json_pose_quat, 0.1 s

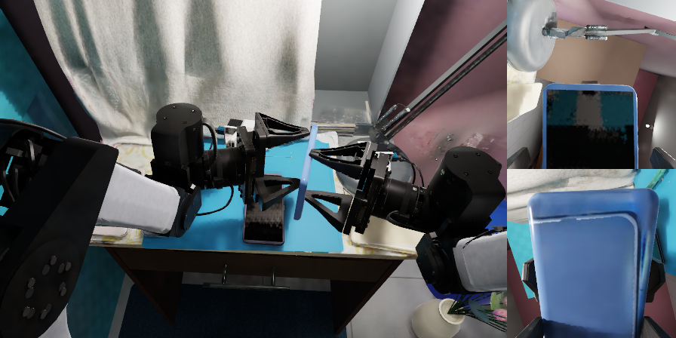R 344 -30 157, 34 94 -4, -28 6 -96, 74. L 381 -6 147, 27 -96 -11, 27 -3 96, 94. Camera 46 38 581, 59 4 -81, 6 -100 -1
{"right": {"position": [0.344, -0.030, 0.157], "rotation": [0.692, -0.686, 0.226, -0.022], "gripper": 0.074}, "left": {"position": [0.381, -0.006, 0.147], "rotation": [0.668, 0.718, 0.193, 0.006], "gripper": 0.094}}

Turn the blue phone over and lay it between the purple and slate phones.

{"right": {"position": [0.344, -0.030, 0.161], "rotation": [0.694, -0.685, 0.220, -0.028], "gripper": 0.064}, "left": {"position": [0.378, -0.012, 0.148], "rotation": [0.668, 0.720, 0.188, 0.001], "gripper": 0.095}}
